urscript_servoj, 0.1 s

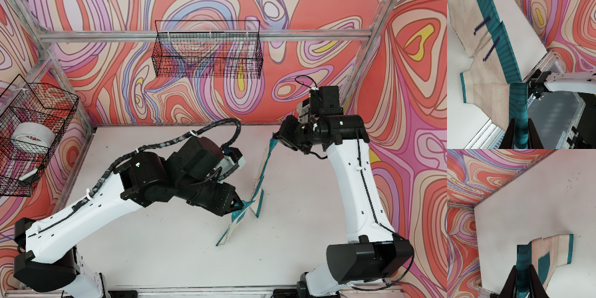R joints 4 88 106 -68 -23 33, 369 -219 340, 56 42 -72, -17 -79 -59, 11. L joints -64 96 114 -66 14 -33, 154 -87 344, 8 -69 -72, -60 -61 52, 12. Camera -123 -55 887, 63 0 -77, -1 -100 0
servoj([0.0613, 1.5423, 1.8436, -1.1918, -0.3946, 0.5718]) # right
rq_move(223) # right
servoj([-1.1126, 1.6740, 1.9858, -1.1518, 0.2363, -0.5828]) # left
rq_move(223) # left

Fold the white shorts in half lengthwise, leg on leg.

servoj([-0.0464, 1.4920, 1.8492, -1.2201, -0.4770, 0.5516]) # right
rq_move(255) # right
servoj([-1.2036, 1.7318, 2.0071, -0.9506, 0.0983, -0.9042]) # left
rq_move(255) # left
